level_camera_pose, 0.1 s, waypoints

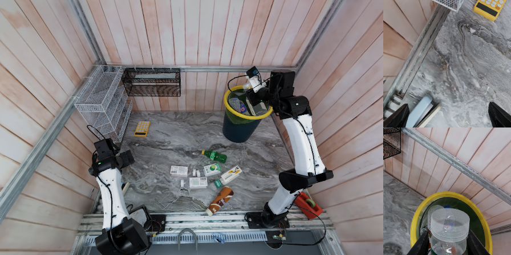R 269 440 572, -23 42 88, 82 -40 40, 40. L -349 714 344, -24 85 48, 88 -2 47, 90. Camera 895, 1 78 62, 100 -1 0
R567610393477542588582460540040 L413679336476585548588498547090

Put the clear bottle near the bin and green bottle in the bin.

R578603410482521596591467524000 L413679336475584548588499547091
